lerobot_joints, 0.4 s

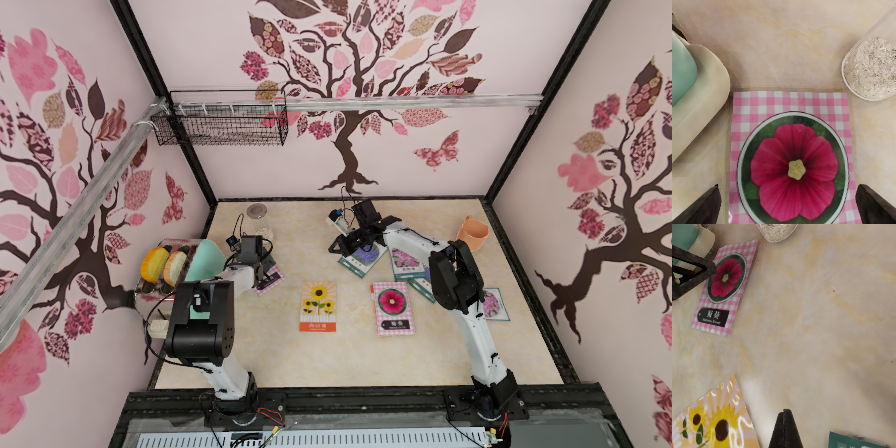R joints 31 136 111 -29 -37 -3, 442 82 77, 9 76 -65, 76 -48 -45, 0. L joints 0 97 50 -5 -15 -36, 403 349 47, 58 27 -77, 59 -79 17, 87. Camera -129 73 881, 65 -1 -76, -2 -100 -1
{"right_j1.pos": 31.4, "right_j2.pos": 135.8, "right_j3.pos": 110.5, "right_j4.pos": -28.6, "right_j5.pos": -36.7, "right_j6.pos": -3.4, "right_grip.pos": 0, "left_j1.pos": -0.4, "left_j2.pos": 96.8, "left_j3.pos": 49.5, "left_j4.pos": -4.9, "left_j5.pos": -14.9, "left_j6.pos": -35.8, "left_grip.pos": 93}

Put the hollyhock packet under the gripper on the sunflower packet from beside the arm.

{"right_j1.pos": 31.2, "right_j2.pos": 136.2, "right_j3.pos": 110.8, "right_j4.pos": -28.0, "right_j5.pos": -37.2, "right_j6.pos": -3.2, "right_grip.pos": 0, "left_j1.pos": 0.0, "left_j2.pos": 100.2, "left_j3.pos": 46.9, "left_j4.pos": 1.7, "left_j5.pos": -17.5, "left_j6.pos": -36.9, "left_grip.pos": 94}
